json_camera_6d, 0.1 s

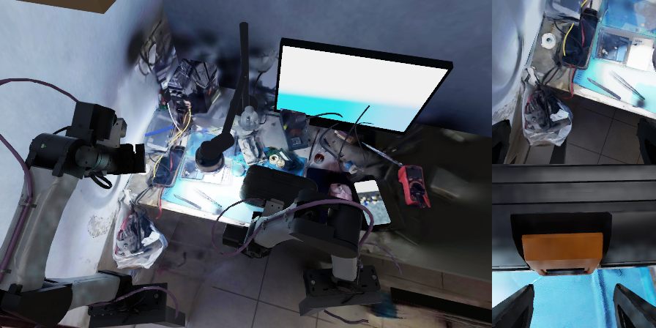R 85 177 958, 29 -26 92, 94 27 -21, 57. L -304 -4 734, -1 6 100, 100 -9 1, 90. Camera 937, -2 -53 -85
{"right": {"position": [0.085, 0.177, 0.958], "rotation": [0.196, -0.925, -0.325, 0.938, 0.274, -0.215], "gripper": 0.057}, "left": {"position": [-0.304, -0.004, 0.734], "rotation": [-0.086, -0.995, 0.056, 0.996, -0.086, 0.010], "gripper": 0.090}}

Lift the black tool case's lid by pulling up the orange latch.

{"right": {"position": [0.082, 0.172, 0.965], "rotation": [0.200, -0.924, -0.325, 0.942, 0.272, -0.195], "gripper": 0.056}, "left": {"position": [-0.304, -0.004, 0.734], "rotation": [-0.086, -0.995, 0.056, 0.996, -0.086, 0.010], "gripper": 0.090}}
